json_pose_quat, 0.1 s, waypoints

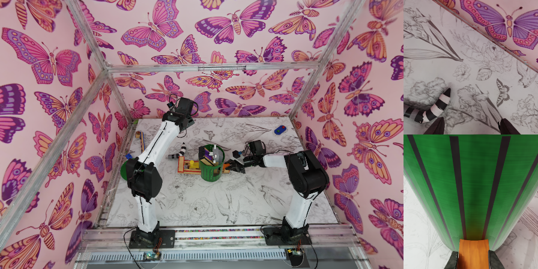R 329 -65 63, 0 93 -37, 100 0 0, 28. L 494 168 233, 65 8 -76, 45 -84 29, 55. Camera -105 73 888, 62 0 -78, -2 -100 -1
{"right": {"position": [0.329, -0.065, 0.063], "rotation": [0.397, -0.587, -0.583, -0.398], "gripper": 0.028}, "left": {"position": [0.494, 0.168, 0.233], "rotation": [0.059, 0.897, 0.273, 0.344], "gripper": 0.055}}

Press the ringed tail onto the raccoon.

{"right": {"position": [0.331, -0.067, 0.063], "rotation": [0.399, -0.583, -0.586, -0.396], "gripper": 0.000}, "left": {"position": [0.495, 0.178, 0.173], "rotation": [0.027, 0.954, 0.139, 0.264]}}
